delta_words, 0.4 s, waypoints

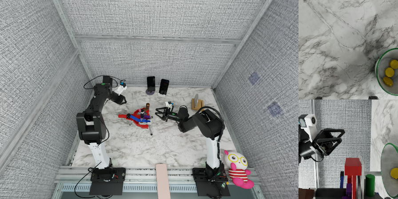R 75 760 481, -96 -1 29, -1 100 1, 50. L -176 719 547, 40 86 32, 82 -17 -55, 46. Camera 882, 2 79 62, 100 -2 0

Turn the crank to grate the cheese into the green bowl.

R open 1 L left 1 down 2 away 3 tipaway 0 open 1
